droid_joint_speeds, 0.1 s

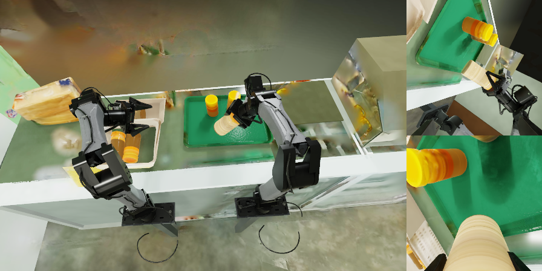R joints 6 85 71 -52 -19 46, 334 -137 159, 34 38 -86, -50 -71 -51, 58. L joints 23 89 81 -80 61 -20, 307 199 243, 34 -80 -49, 48 -30 82, 80. Camera -175 2 897, 50 -1 -86, -6 -100 -2

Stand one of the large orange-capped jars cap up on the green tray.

[-0.18, 0.21, 0.23, -0.28, 0.41, -0.30, 0.48, -0.04, 0.09, 0.17, 0.12, -0.37, 0.20, 0.14]
